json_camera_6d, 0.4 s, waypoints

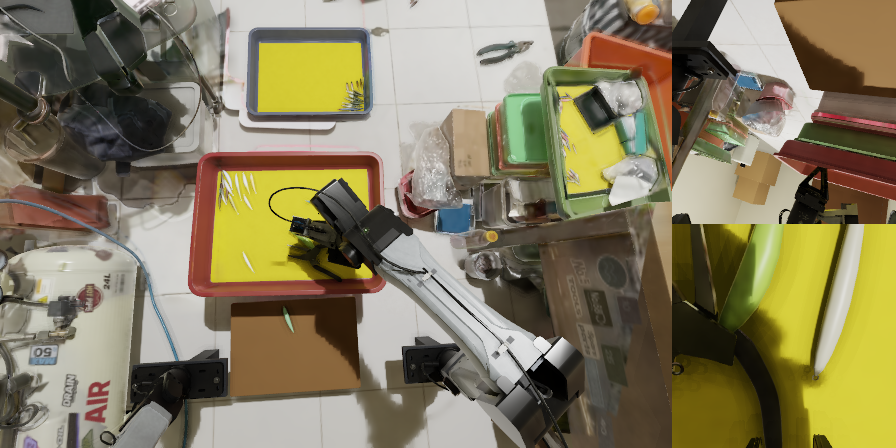R 11 38 633, -18 10 98, 24 -96 15, 26. L -42 437 475, 37 -49 79, -93 -21 30, 91. Camera 912, 3 -17 -98
{"right": {"position": [0.011, 0.038, 0.633], "rotation": [-0.954, -0.259, -0.151, 0.237, -0.960, 0.148], "gripper": 0.026}, "left": {"position": [-0.042, 0.437, 0.475], "rotation": [-0.022, 0.846, 0.533, -0.929, -0.214, 0.302], "gripper": 0.091}}

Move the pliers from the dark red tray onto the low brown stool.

{"right": {"position": [0.015, 0.050, 0.654], "rotation": [-0.962, -0.249, -0.107, 0.228, -0.957, 0.177], "gripper": 0.026}, "left": {"position": [-0.042, 0.437, 0.475], "rotation": [-0.021, 0.846, 0.532, -0.929, -0.213, 0.302], "gripper": 0.092}}
